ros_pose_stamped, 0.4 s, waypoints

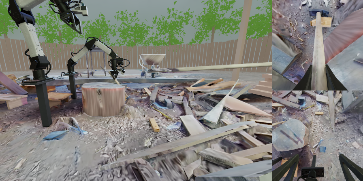R 278 -323 588, 48 -2 -88, -2 -100 2, 94. L 460 224 232, 2 -1 -100, -28 -96 0, 29. Camera 523 -1158 404, 12 97 -22, 99 -12 0
right_pose: {position: {x: 0.2776, y: -0.3229, z: 0.5885}, orientation: {x: 0.969, y: -0.007, z: 0.245, w: 0.011}}
right_gripper: {position: 0.0940}
left_pose: {position: {x: 0.4599, y: 0.2243, z: 0.2323}, orientation: {x: 0.990, y: -0.139, z: 0.009, w: 0.003}}
left_gripper: {position: 0.0288}

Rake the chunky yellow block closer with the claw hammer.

right_pose: {position: {x: 0.2775, y: -0.3228, z: 0.5886}, orientation: {x: 0.969, y: -0.007, z: 0.245, w: 0.011}}
left_pose: {position: {x: 0.4821, y: 0.2180, z: 0.2410}, orientation: {x: 0.990, y: -0.139, z: 0.005, w: 0.002}}
left_gripper: {position: 0.0000}
